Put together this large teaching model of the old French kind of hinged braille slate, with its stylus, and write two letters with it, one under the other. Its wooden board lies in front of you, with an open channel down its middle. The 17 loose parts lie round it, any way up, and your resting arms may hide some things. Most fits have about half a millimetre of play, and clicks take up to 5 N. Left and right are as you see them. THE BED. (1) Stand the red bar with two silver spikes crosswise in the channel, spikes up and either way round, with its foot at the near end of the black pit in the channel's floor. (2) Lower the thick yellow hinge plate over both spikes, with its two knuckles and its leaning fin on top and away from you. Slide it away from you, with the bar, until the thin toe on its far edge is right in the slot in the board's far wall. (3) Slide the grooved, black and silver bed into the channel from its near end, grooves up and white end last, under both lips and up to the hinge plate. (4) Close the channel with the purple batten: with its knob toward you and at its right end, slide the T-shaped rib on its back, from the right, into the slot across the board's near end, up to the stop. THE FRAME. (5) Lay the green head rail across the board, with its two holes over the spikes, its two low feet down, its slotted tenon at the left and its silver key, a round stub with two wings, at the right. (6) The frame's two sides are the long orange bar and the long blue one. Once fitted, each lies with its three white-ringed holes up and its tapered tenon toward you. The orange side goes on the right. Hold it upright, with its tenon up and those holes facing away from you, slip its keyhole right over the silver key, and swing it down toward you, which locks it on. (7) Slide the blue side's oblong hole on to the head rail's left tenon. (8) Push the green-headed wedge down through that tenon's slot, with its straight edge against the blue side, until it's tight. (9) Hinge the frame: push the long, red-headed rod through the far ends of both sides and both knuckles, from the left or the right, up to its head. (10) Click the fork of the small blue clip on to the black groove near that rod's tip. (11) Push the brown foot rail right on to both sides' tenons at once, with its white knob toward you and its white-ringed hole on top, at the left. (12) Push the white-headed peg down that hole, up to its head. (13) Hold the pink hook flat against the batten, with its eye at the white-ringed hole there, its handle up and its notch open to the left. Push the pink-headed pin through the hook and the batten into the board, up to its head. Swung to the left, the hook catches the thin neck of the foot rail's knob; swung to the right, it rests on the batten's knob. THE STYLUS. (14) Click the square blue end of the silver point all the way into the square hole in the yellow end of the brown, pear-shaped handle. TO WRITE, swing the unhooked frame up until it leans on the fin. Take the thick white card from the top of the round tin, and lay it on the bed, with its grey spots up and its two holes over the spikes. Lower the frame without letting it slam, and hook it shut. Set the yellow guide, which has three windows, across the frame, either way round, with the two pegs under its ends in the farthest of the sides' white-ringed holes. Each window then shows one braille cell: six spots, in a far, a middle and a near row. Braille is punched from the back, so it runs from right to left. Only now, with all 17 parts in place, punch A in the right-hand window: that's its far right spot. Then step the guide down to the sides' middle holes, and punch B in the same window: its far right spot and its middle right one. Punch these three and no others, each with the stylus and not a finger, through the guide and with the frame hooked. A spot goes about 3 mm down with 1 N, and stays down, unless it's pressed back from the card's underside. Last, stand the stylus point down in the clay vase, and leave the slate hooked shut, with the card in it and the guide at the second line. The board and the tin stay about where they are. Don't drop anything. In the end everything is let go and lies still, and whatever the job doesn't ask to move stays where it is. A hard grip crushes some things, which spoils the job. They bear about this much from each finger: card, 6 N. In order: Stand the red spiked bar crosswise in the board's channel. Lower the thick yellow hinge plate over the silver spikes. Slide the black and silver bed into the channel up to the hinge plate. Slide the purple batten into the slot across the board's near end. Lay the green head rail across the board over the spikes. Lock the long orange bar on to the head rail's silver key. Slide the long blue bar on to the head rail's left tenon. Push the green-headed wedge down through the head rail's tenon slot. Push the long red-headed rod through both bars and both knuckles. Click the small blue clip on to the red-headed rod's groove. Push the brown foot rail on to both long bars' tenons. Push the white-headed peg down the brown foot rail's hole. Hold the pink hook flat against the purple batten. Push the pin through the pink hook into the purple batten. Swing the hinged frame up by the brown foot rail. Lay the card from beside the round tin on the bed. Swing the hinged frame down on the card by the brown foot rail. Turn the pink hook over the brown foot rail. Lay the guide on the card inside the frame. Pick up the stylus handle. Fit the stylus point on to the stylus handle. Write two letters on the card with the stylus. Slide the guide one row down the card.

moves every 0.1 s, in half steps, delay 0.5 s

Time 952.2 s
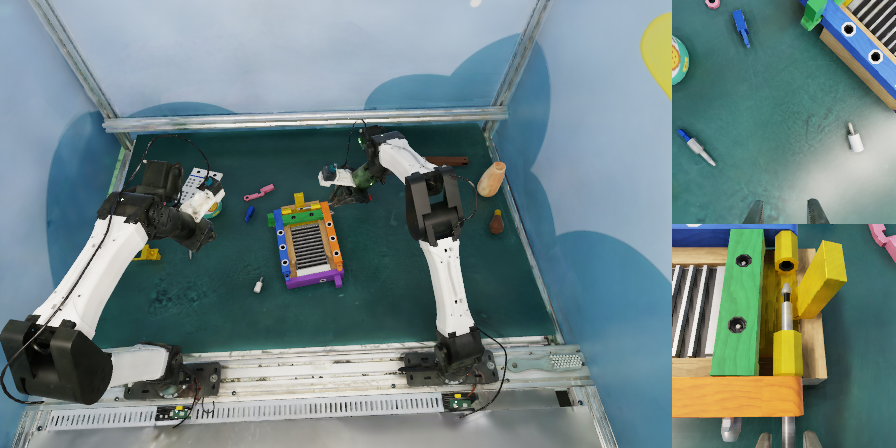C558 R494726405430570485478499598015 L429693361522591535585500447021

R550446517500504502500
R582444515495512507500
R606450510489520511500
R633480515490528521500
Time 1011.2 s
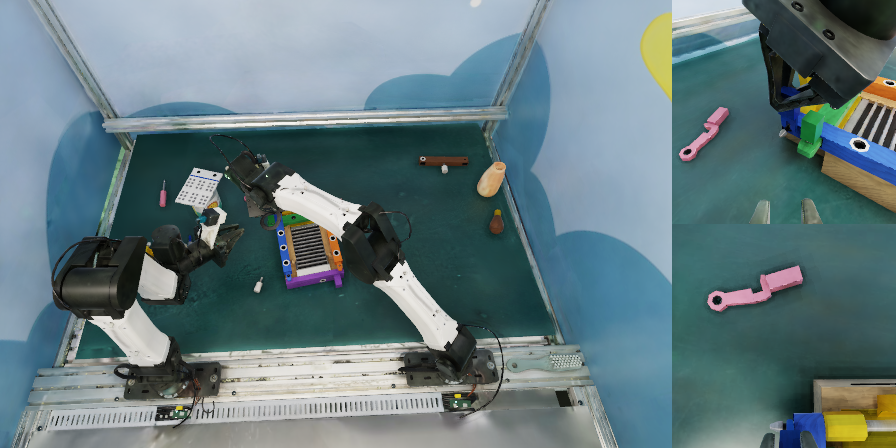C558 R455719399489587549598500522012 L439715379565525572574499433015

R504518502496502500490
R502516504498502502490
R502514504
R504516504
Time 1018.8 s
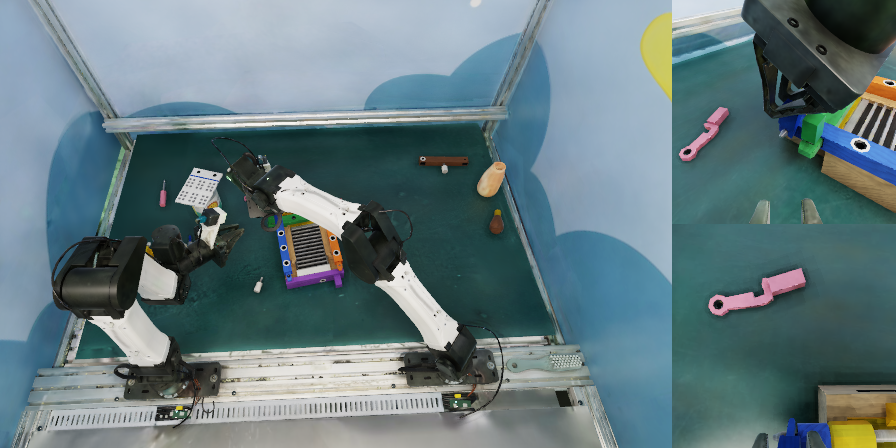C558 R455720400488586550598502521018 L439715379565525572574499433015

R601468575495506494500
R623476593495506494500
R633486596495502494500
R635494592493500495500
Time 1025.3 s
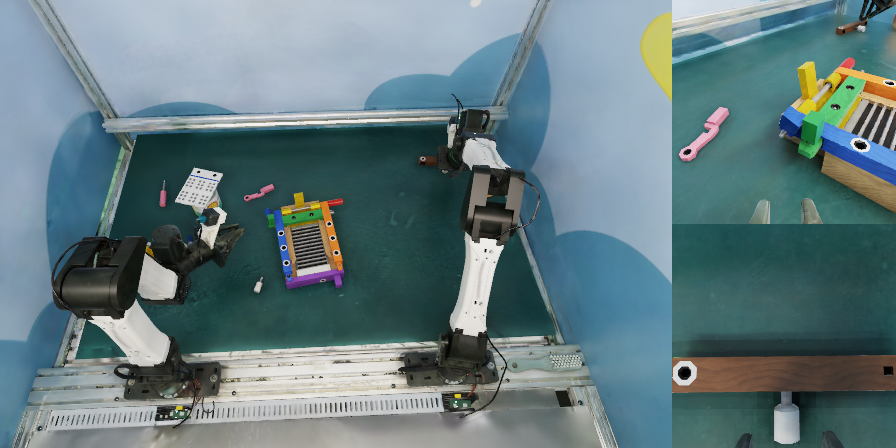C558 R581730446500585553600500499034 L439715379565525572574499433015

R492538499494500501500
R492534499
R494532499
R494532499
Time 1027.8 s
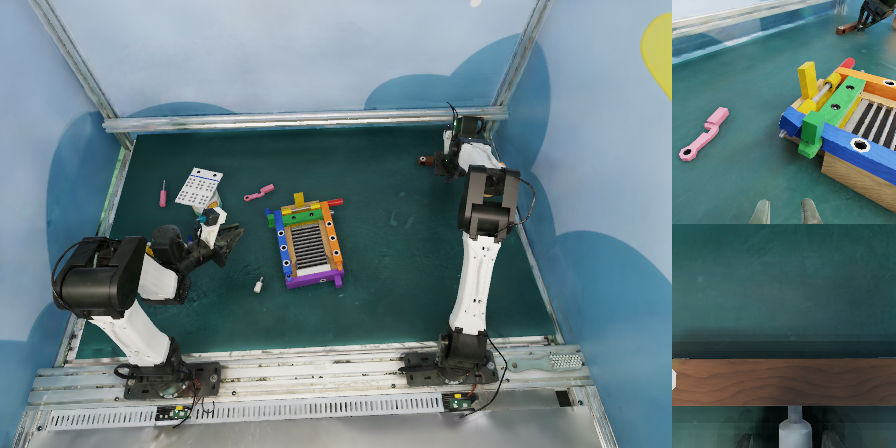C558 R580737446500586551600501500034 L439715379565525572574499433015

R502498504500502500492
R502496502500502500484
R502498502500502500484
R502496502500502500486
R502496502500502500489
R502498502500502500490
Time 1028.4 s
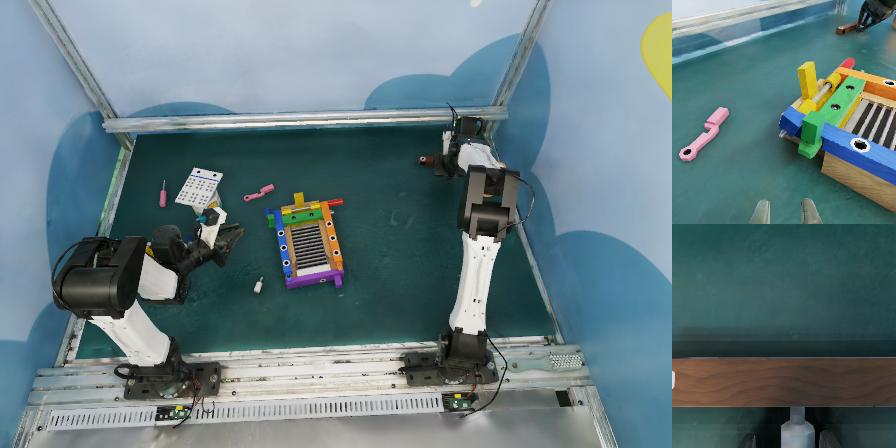C558 R580737446500586551600501500029 L439715379565525572574499433015

R502496502500502500494
R502496502500502500494
R502496502500502500494
hold
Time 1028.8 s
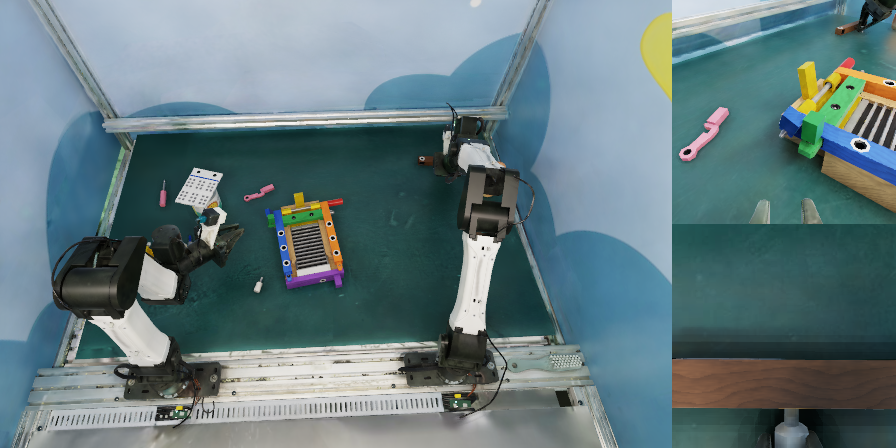C558 R580737446500586551600500500016 L439715379565525572574499433015

R502496502
hold
hold
hold
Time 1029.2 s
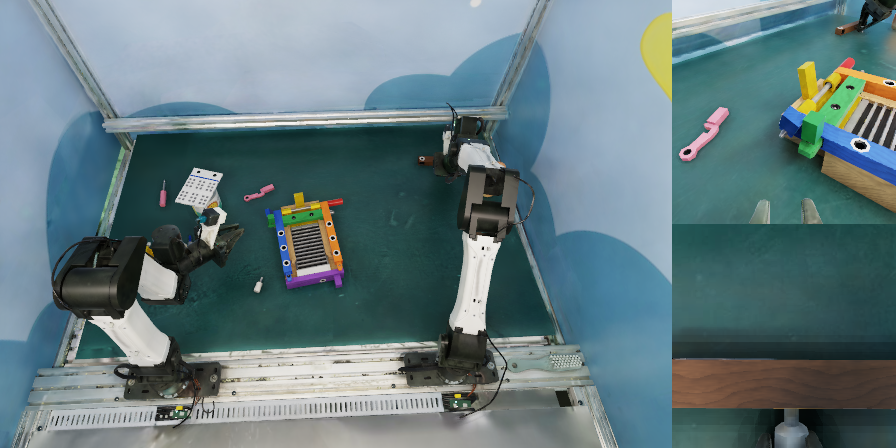C558 R580737447500586551600500500016 L439715379565525572574499433015

hold
hold
hold
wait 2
R500468504506500499490
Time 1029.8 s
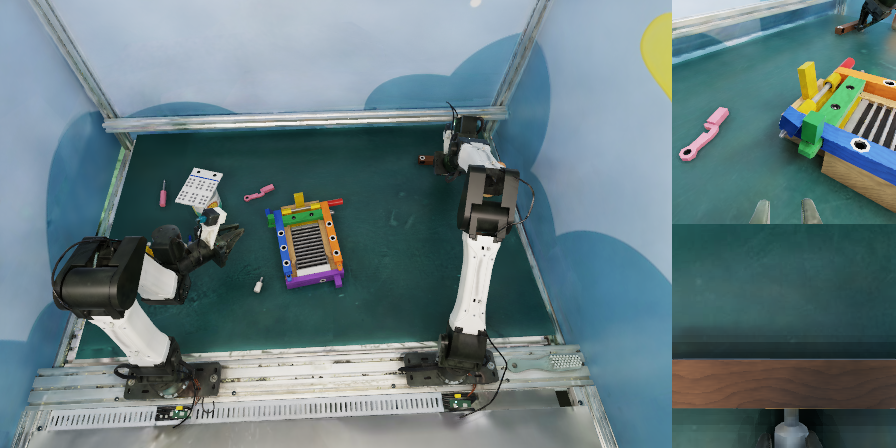C558 R580737447500586551600501499016 L439715379565525572574499433015

R501436510512500499490
R499422508512500499490
R495408507512498499490
R470382499510498499490
R447362494510498499490
R405356478506496501490
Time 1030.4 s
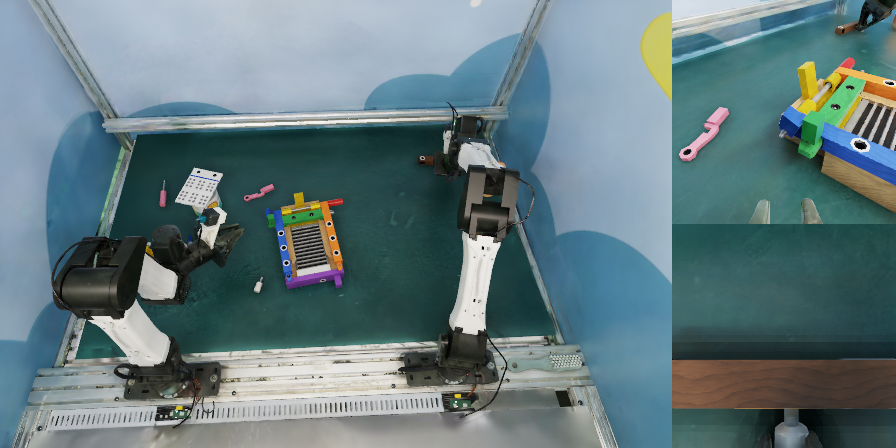C558 R580737447500586551600500499016 L439715379565525572574499433015

R375360462504496504490
R357380442500496504490
R353400430496498504490
R358426413492500503490
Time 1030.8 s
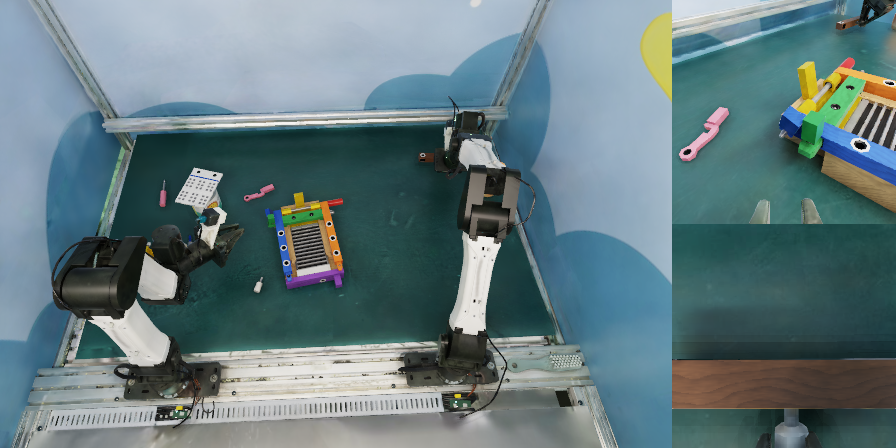C558 R579732446500586550600500499016 L439715379565525572574499433015

R364448400490502503490
R373464387488504501490
R378464383490504501490
R386462378494504501490
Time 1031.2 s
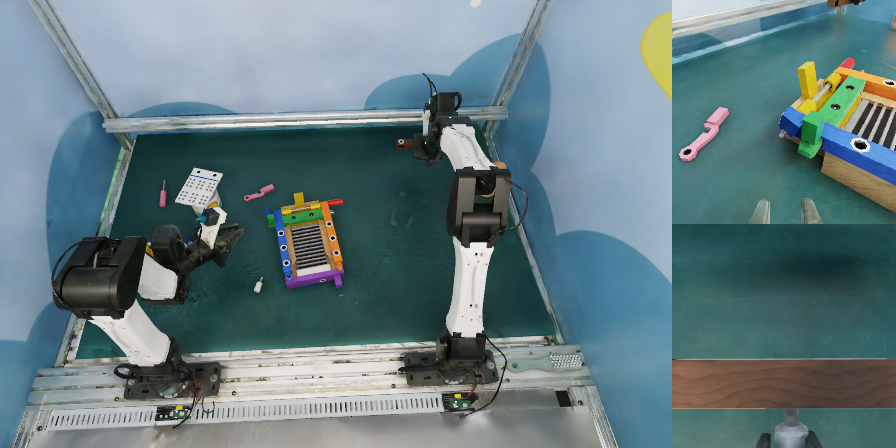C558 R557714443497585552600501504015 L439715379565525572574499433015

R393462373496504500490
R402468364498504500490
R410474361498504498490
R421484354500504498490
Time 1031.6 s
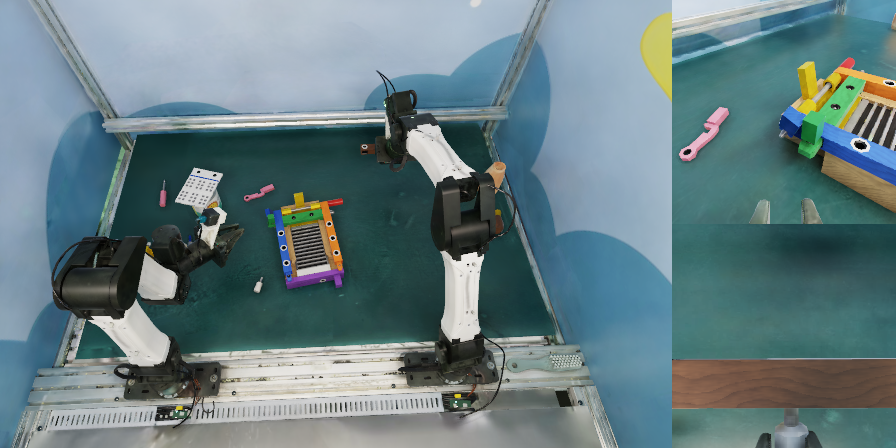C558 R531707429493588547600503509015 L439715379565525572574499433015

R429490351500504498490
R444498343502504498490
R454500342504504498490
R470508340506504499490
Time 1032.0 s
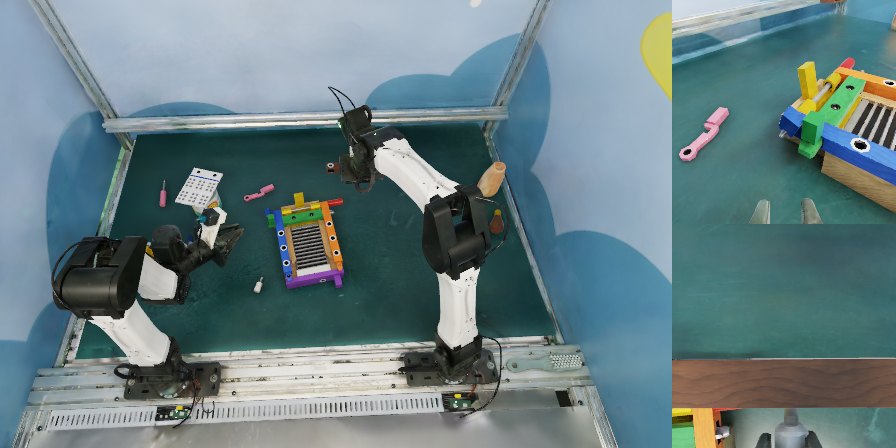C558 R509703409491589544599504513015 L439715379565525572574499433015

R478516341508504501490
R495532346512504501490
R500542353515504504490
R510564374517504506490
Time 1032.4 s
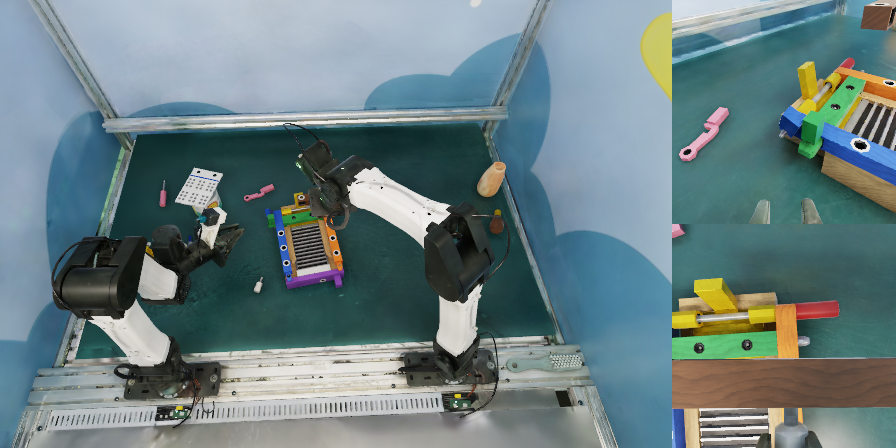C558 R493704383490590542598503518015 L439715379565525572574499433015

R514576394517506510490
R519582434515508508490
R518580464513508507490
R508550501513510509490
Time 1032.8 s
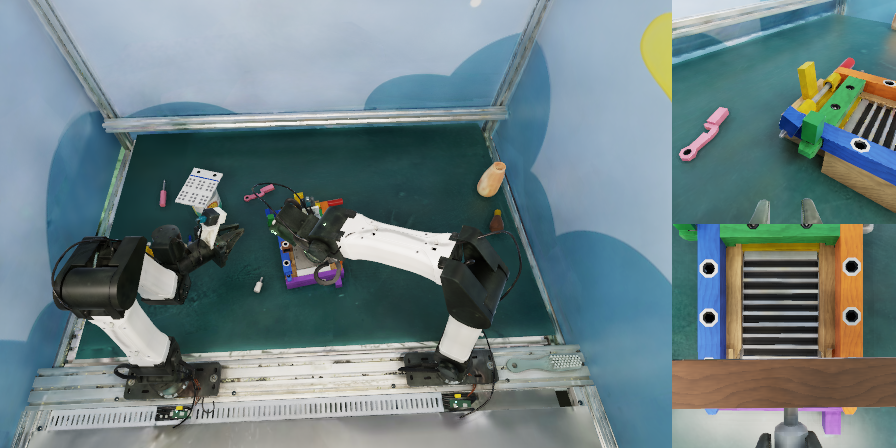C558 R486709354489590542597500524015 L439715379565525572574499433015

R507532523511510505490
R505516530510506503490
R509508529508504501490
R517508526508504497490
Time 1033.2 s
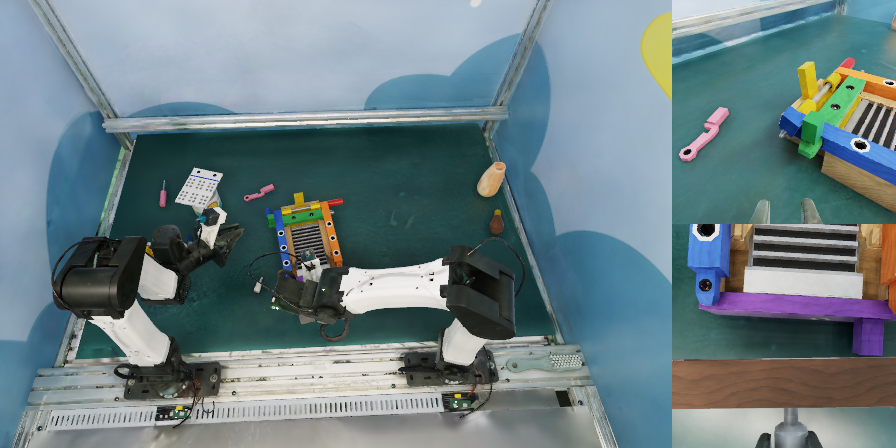C558 R488723334488589544596499528016 L439715379565525572574499433015

R521510524507502493490
R524512517507500491490
R524512515507500491490
R524510513505500491490
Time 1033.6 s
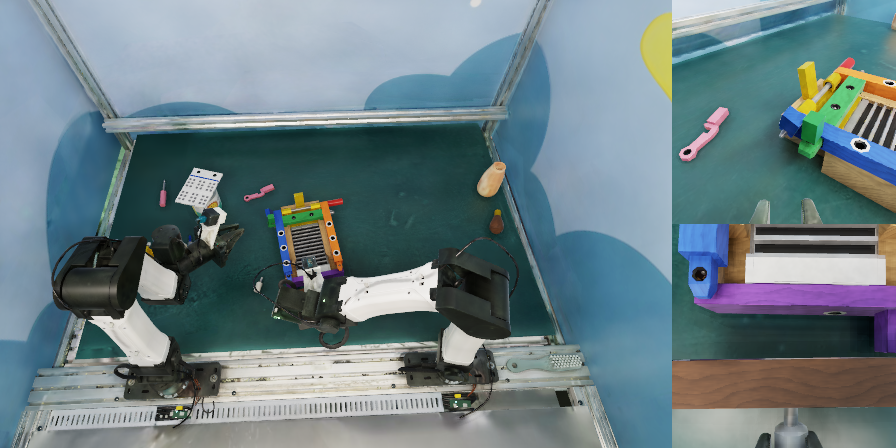C558 R486727334485587546597503525016 L439715379565525572574499433015

R526510513505502491490
R526510513505502489490
R525510511505500489490
R525510511505500489490
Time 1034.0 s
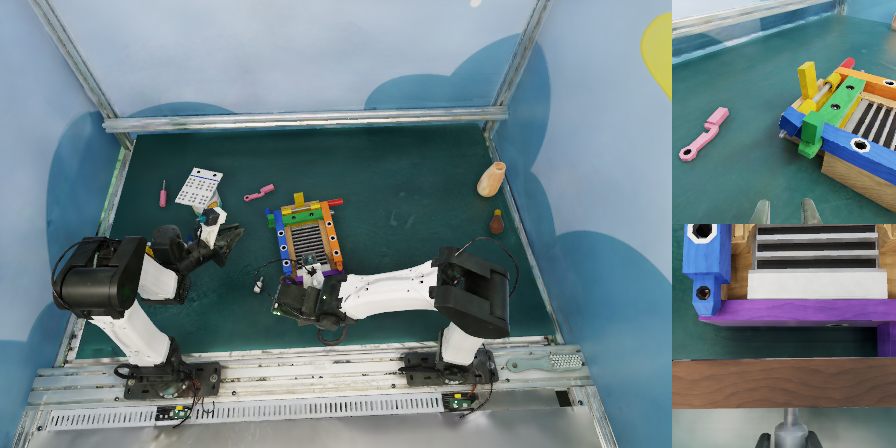C558 R485727336484587547597505524016 L439715379565525572574499433015

R525508511505500491490
R525508511505500491490
R525510511505502491490
R525510511505502491490
R525508511505502491490
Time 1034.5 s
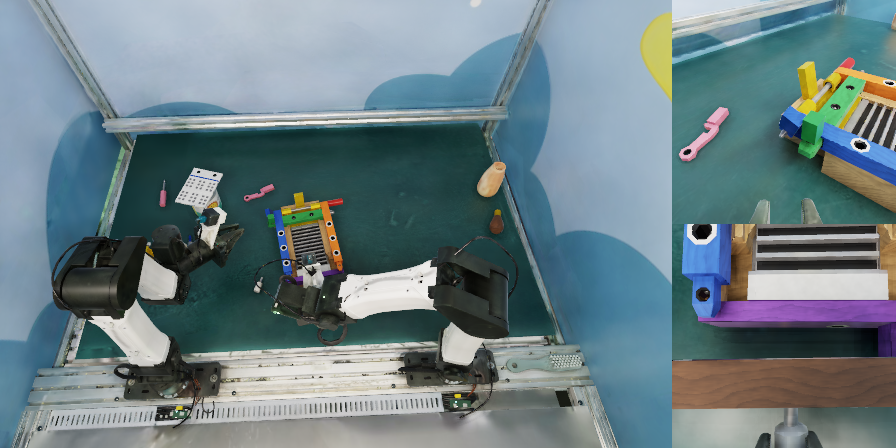C558 R485727336484587547597505524016 L439715379565525572574499433015

R525508511505502491490
R525510511505502491490
R525508511505502491490
R525508511505502491490
R525510511505502491490
R525508511505502491490
R525508511505502491490
R525508511505502491490
R525508511505502491490
R525508511505502491490
R523510509505500491490
R519506506503500494490
R510502503
R506500503
R506500501
R504500502
R502502500504500500490
R505502506506502499490
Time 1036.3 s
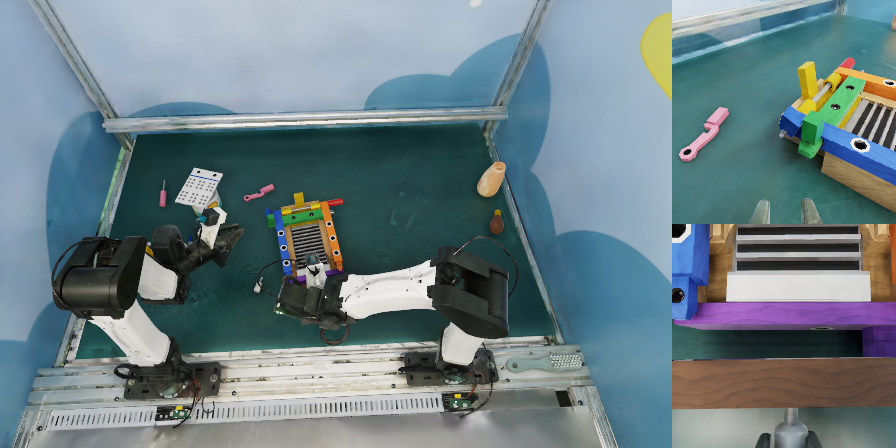C558 R488728337487586549597502523016 L439715379565525572574499433015

R505502511506504497490
R505502511506504499490
R501502510
R499502510
R501502510
R501502506
R500502504
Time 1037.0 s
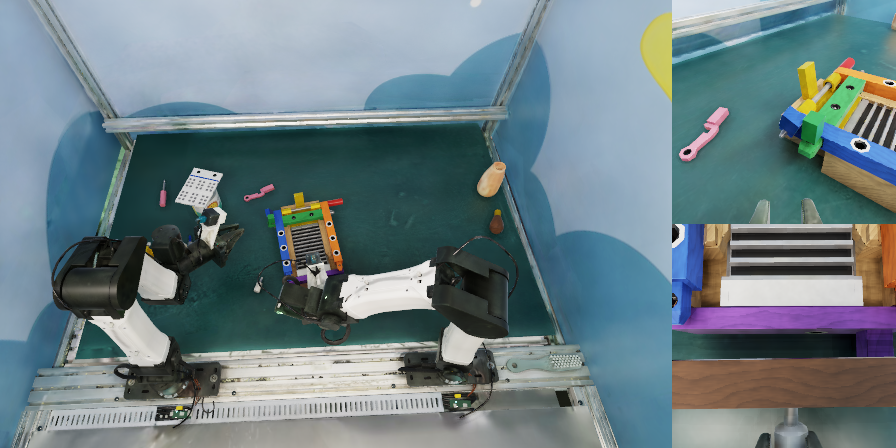C558 R489728338488586550597500523016 L439715379565525572574499433015

hold
hold
R500502504
R501502506
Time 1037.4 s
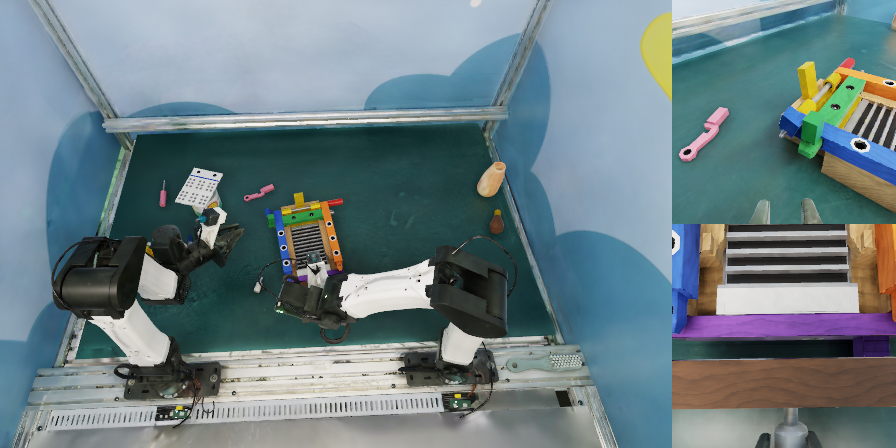C558 R489728339488585551598500522016 L439715379565525572574499433015

R499502508
R499502510
R497502510
R495500511
R493498509
R493498507
R491496505
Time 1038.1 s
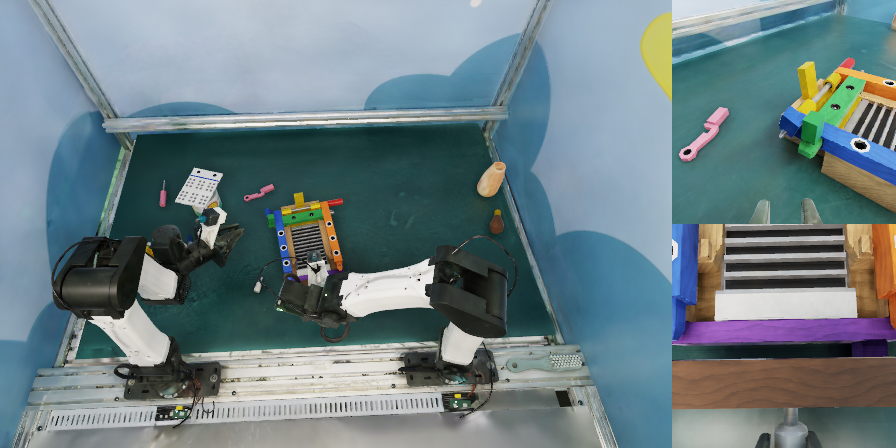C558 R489728340488585552598501521016 L439715379565525572574499433015

R491496505
R490496503
R490496503
R490496503
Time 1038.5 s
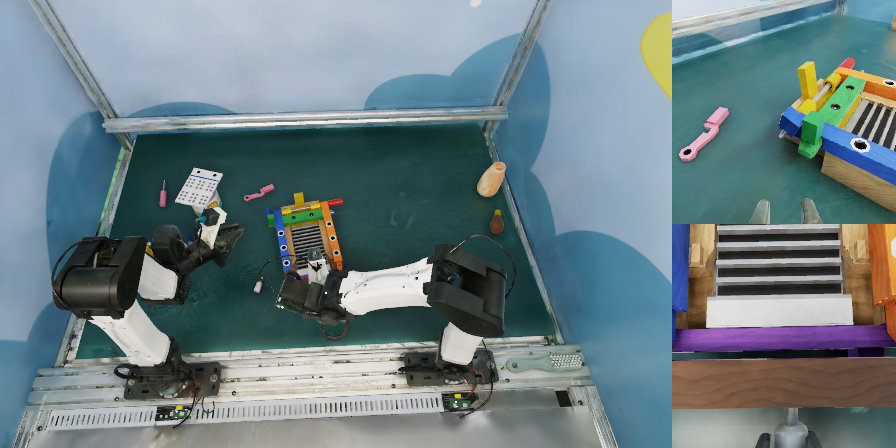C558 R489729341489585552598500521016 L439715379565525572574499433015

R490496503
R492496503
R492496501
R492496501
R492496501
R492496501
R492496501
R492496501
R492496501
R492496501
R494496501
R494496501
R496496500
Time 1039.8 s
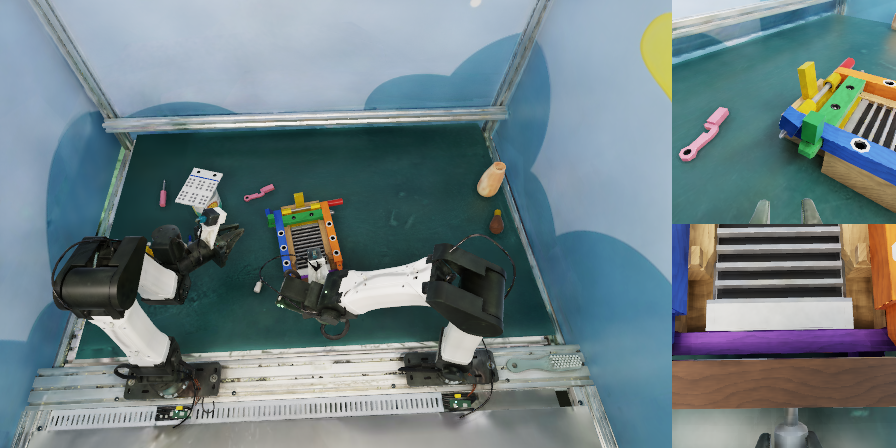C558 R489729342489585552598499521016 L439715379565525572574499433015

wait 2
R496496504
R493494511502500502490
R493494513
R494496517
R494496519
R492494519
R492494517
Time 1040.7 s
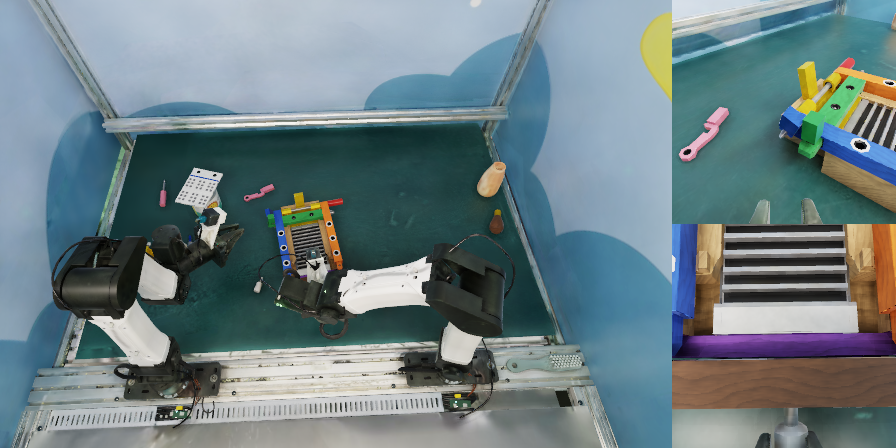C558 R488728342488585552598500522016 L439715379565525572574499433015

R490496519
R492496517
R490496519
R491494525
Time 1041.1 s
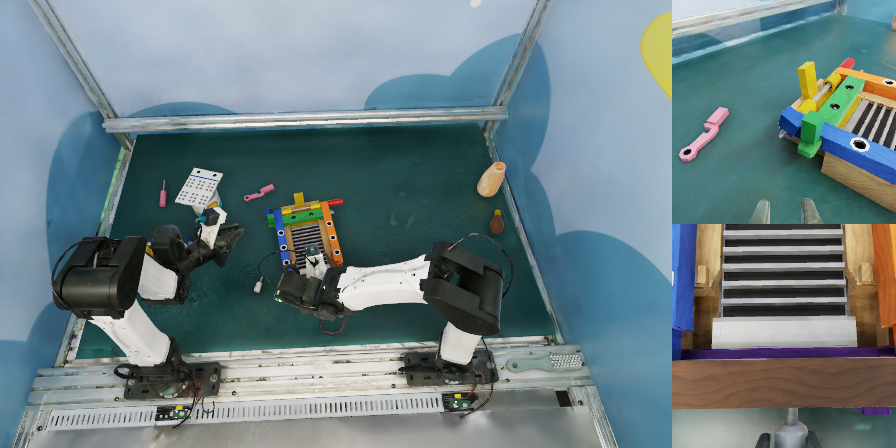C558 R488728344489584553598499521016 L439715379565525572574499433015

R491492527506500503490
R492496521504500502490
R497498512502498500490
R497498510
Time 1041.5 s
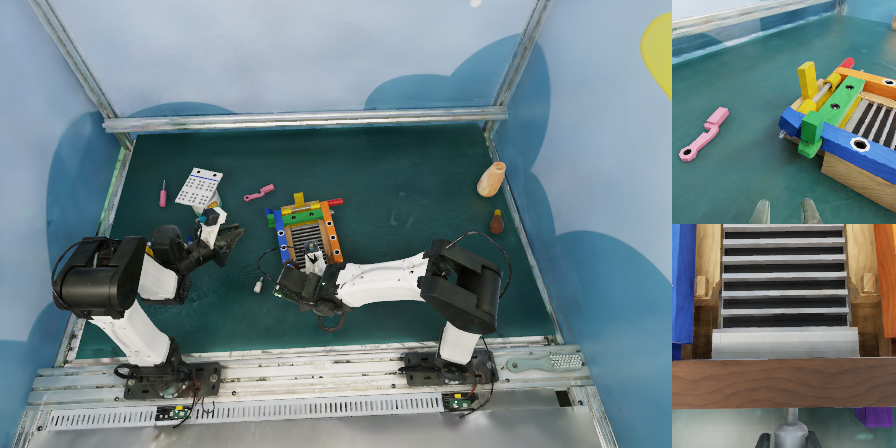C558 R488728346489585552598500521016 L439715379565525572574499433015

R497498508
R497498506
R497498506
R497498506
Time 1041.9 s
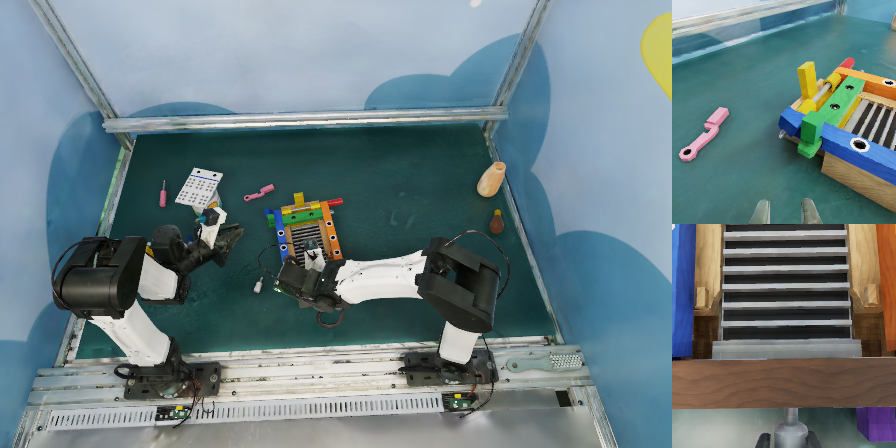C558 R487728348489585551598500521016 L439715379565525572574499433015

R497498506
R497498506
R497498506
R497498506
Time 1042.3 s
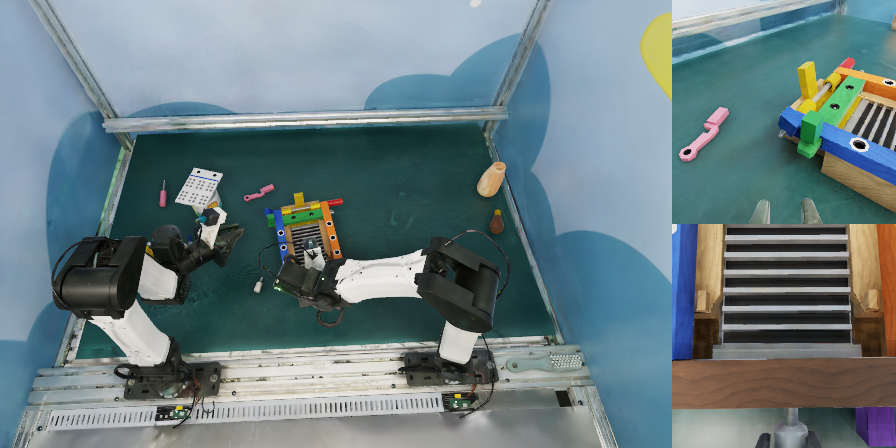C558 R487728348489585551597499522016 L439715379565525572574499433015

R498498504
R498498504
R495494509504502502490
R493488513507504505490
R492482521509506507490
R491478531513508509490
R488474536515510510490
R487470542517512512490
R487474532515508510490
R489480523513506509490
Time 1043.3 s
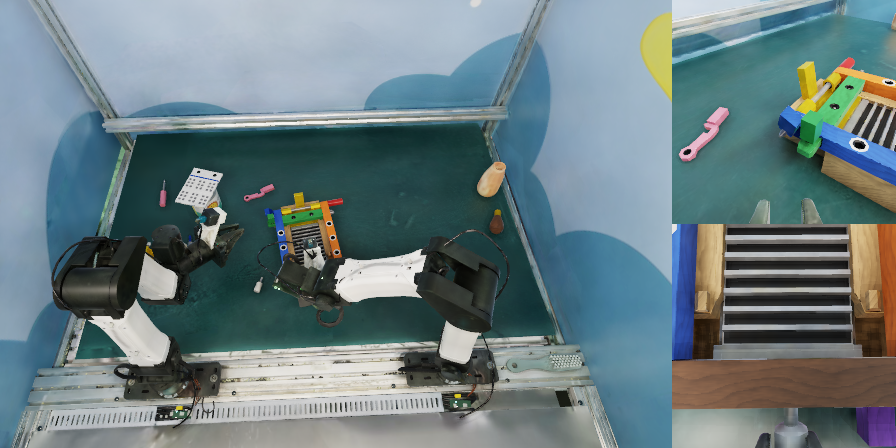C558 R487728348489585551597499522016 L439715379565525572574499433015

R490482521511506507490
R492484517509504507490
R493488513507504505490
R495492509504502504490
R498494504502502502490
R500498498500500500490
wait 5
R503502494498500500514 L513500494494498499500
R505508489496500498509 L529500489486494498500
R505506489496500498506 L553518470466484498508
R507506489 L565536451445476498508
R497488490498500504500 L554562426432462506509
R489468491499500508500 L534584410423450515505
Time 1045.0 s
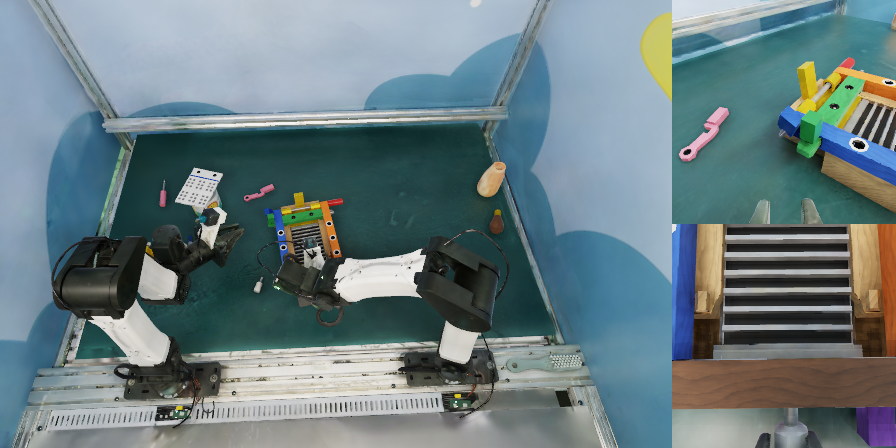C558 R487728348489585551598499522016 L440715379565525572574499433015

R490458487499500508500 L505580403430442526507
R498454480499500506500 L481570403439436533500
R512444481 L448554409458434541500
R522436483496500500500 L428540417471436544500
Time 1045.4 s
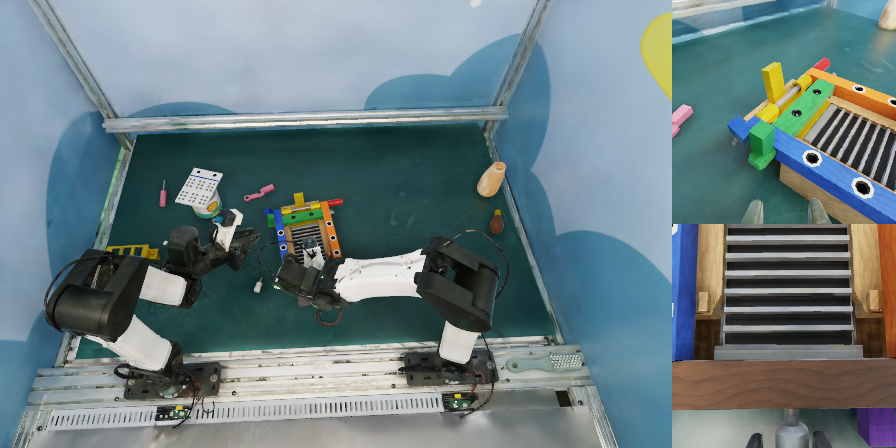C558 R487728348489585551598500522024 L452715374565532568574490434023

R549420505491494495500 L421524442484446540500
R573408524487490487500 L424510464494454533500
R610406546482480484500 L430518482497464528500
R630408550476470481500 L440526489497474525500
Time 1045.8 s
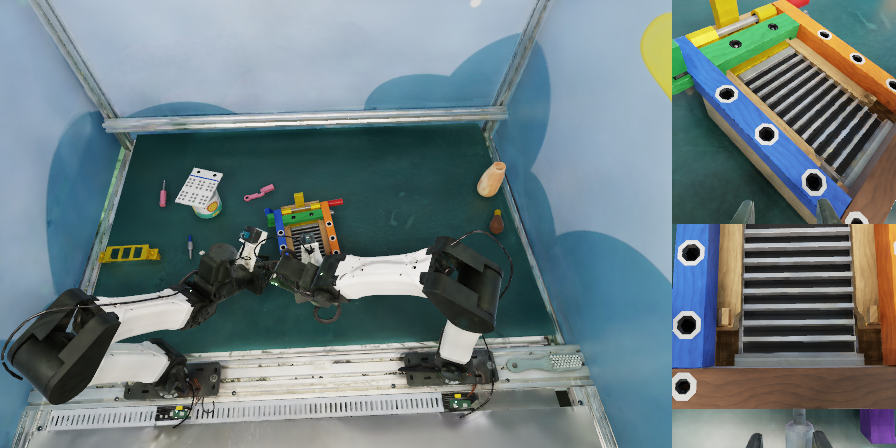C558 R485723349486585552598502522024 L461721357552556564584481449031

R643424538474458481500 L455520497498482516500
R642434524474448483500 L468514500499488512500
R633450503479440488500 L474510499499490510500
R622458492485436494500 L476510499499492510500
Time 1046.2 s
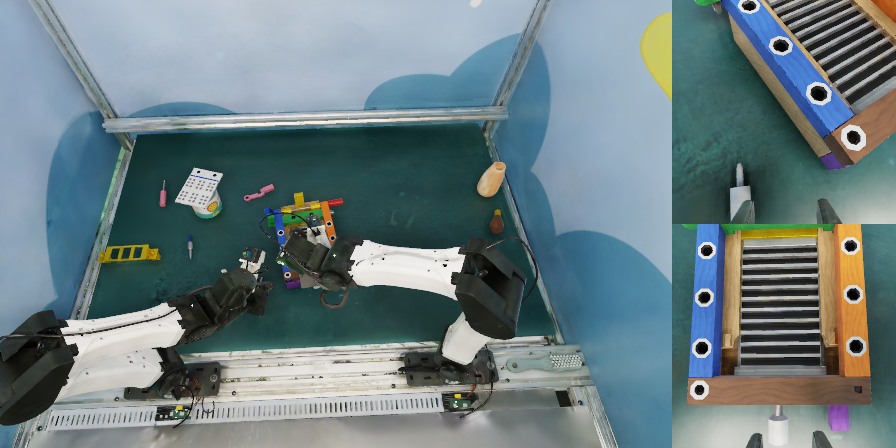C558 R490709354486584552598503522024 L456724346531568566594491466031

R600484481492436501500 L476510499499492510500
R582502477496438504500 L478508500499492510500
R547520471499446506500 L478508500501492508500
R521534468497454506500 L478508500501492508500
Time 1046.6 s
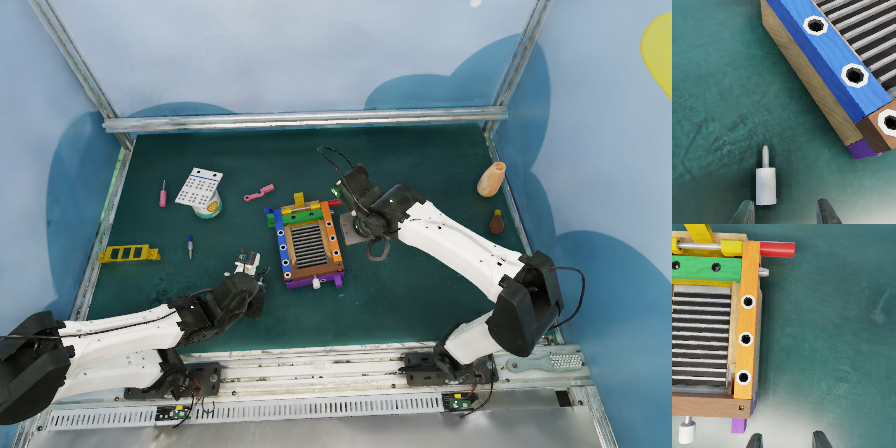C558 R514694368488588545596498529024 L453725345524570567596495472031

R492534467493466507500 L480506500501492508500
R481528472489476507500 L480506500501492508500
R479520476491484509500 L480506500501492508500
R481518478491490509500 L480506500501492508500
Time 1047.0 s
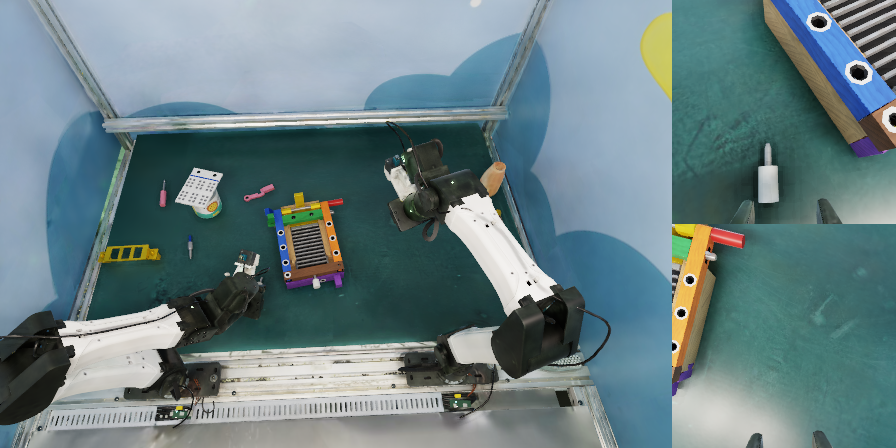C558 R536689372483589542589495546024 L452726345523571567596496472031

R483518478491492509500 L480508500501492508500
R484518480491494509500 L480508500499494508500
R484518480491494509500 L480508500499494508500
R484518480491494509500 L480508500499494508500
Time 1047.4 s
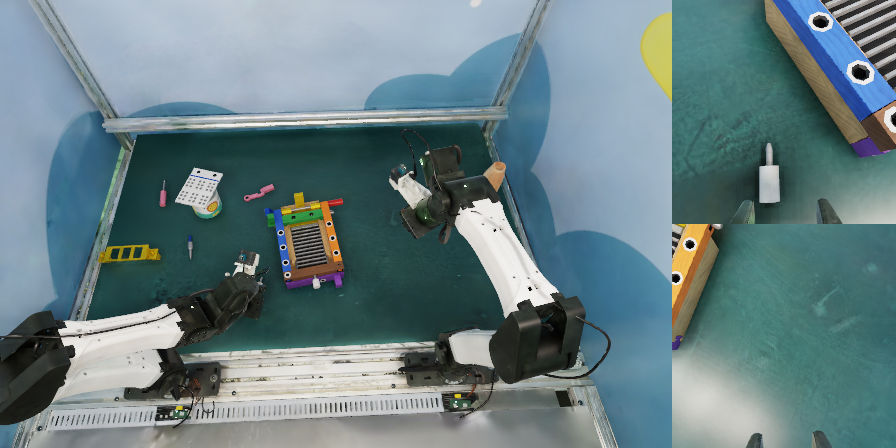C558 R539692370479590539582495557024 L452726345523571567596496472031

R484518480491494509500 L482508498499494508500
R484518480491496509500 L482508498499494508500
R484518480491496509500 L484506500501494508500
R484518480491496509500 L486504500501494506500
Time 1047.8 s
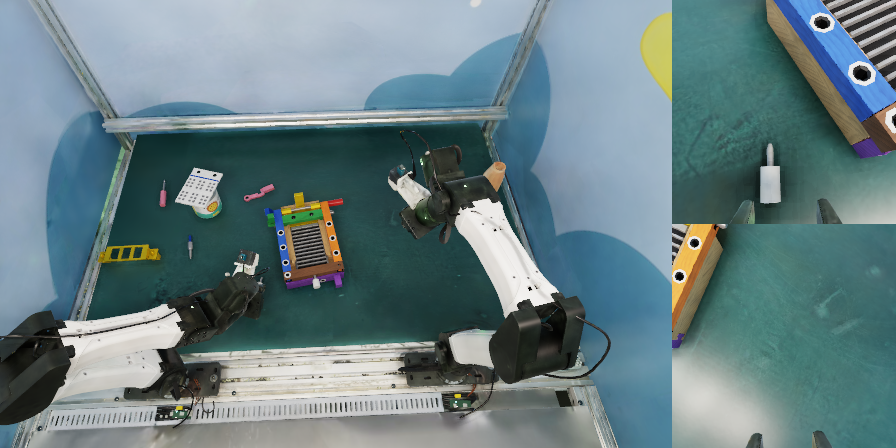C558 R539692370478590538581494559024 L452726345522571567596496473031

R486518479491496509500 L486504500501494506500
R486518479491496509500 L486504502501494506500
R484518480491496509500 L486504502501494506500
R484518480491496509500 L486504502501494506500
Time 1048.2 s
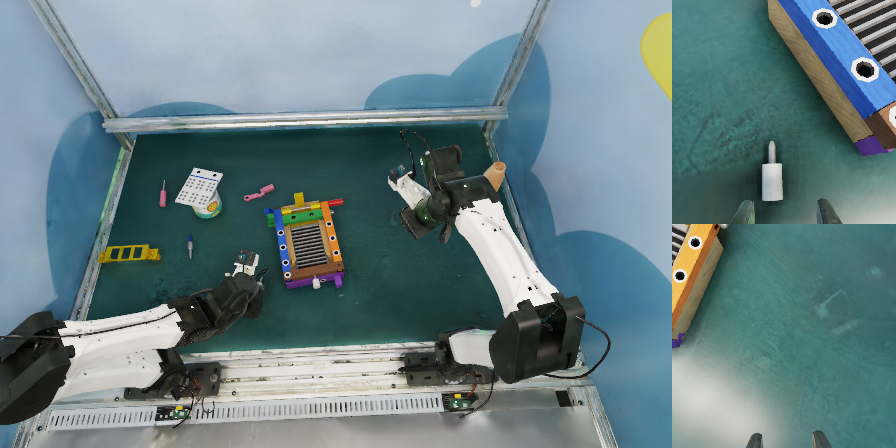C558 R539692370478590538580494559024 L451726345522571567596497473031

R484518480491496509500 L486504502500496504500
R484518480491496509500 L486502502500496504500
R484518480491496509500 L488504499500496504500
R486514481493496509500 L488504499500496504500
R489506487495498507500 L488504499500496504500
R493500493 L488504499500496504500
R495498494 L490504499
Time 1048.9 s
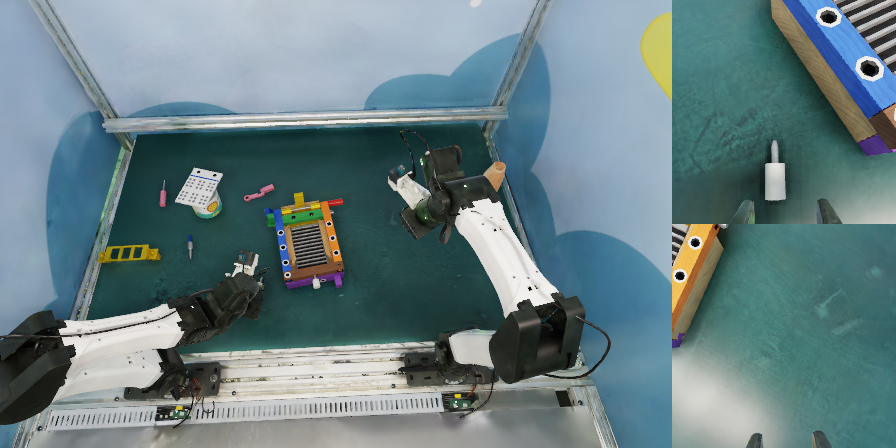C558 R539693370478590538580495559024 L451726345521571567596497473031

R498498496 L488504499500496504500
R498498496 L488502499500496504500
R498498496 L488504499500496504500
R498498496 L490502499
